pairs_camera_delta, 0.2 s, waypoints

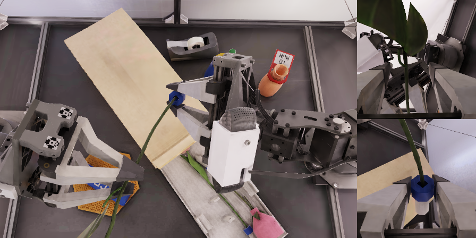R 4 -34 401, -84 -27 48, 6 -91 -40, 21. L -55 67 293, 93 29 21, -34 52 78, 40. Camera 773, 1 -30 -95

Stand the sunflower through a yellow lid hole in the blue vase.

R: position x=+0 y=+0 z=+0 rotation rx=-0.1 ry=+0.0 rz=+0.1 grip=-21 | L: position x=-1 y=+1 z=-1 rotation rx=+0.0 ry=+0.3 rz=-0.1 grip=-40
